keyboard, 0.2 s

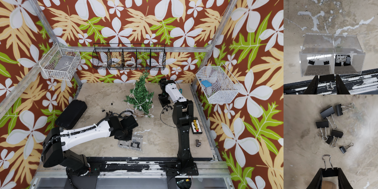R 174 816 560, -1 100 -1, 27 0 -96, 25. L -96 773 282, 11 98 17, 99 -8 -13, 26. Camera 891, 0 77 64, 100 0 0

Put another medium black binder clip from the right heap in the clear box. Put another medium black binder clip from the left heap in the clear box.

R> x13 L> d16 f1 s4 i1 e1 x14
